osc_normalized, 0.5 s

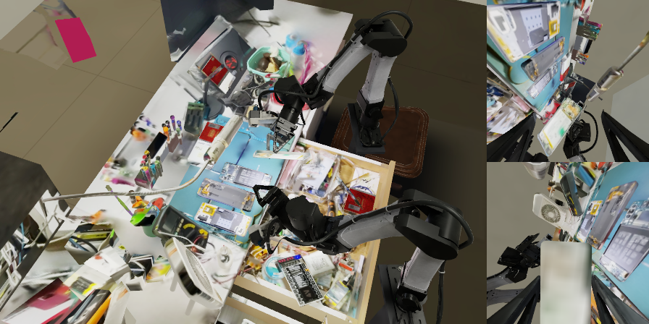R 347 -96 137, 41 86 -31, 19 -41 -89, 68. L 374 63 139, 59 -75 -31, 46 -1 89, 91. Camera 428 667 1140, 1 -59 -81, -100 -1 0

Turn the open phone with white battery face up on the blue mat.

[0.138, 0.150, 0.065, 0.463, 0.369, -0.339, -0.26, -0.090, -0.170, 0.083, 0.043, -0.126, -0.097, -1.00]
